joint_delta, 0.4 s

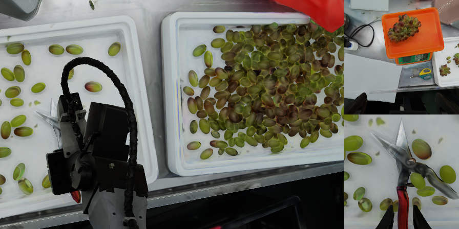R joints -14 101 51 -39 0 -21, 268 -277 64, 1 -1 -100, 13 -99 1, 28. L joints 13 78 99 -84 7 11, 275 254 385, 47 -1 -88, 0 -100 2, 93. Camera 377 -51 1054, -4 -38 -92, -4 -92 39

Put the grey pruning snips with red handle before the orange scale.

R503534484548502503501
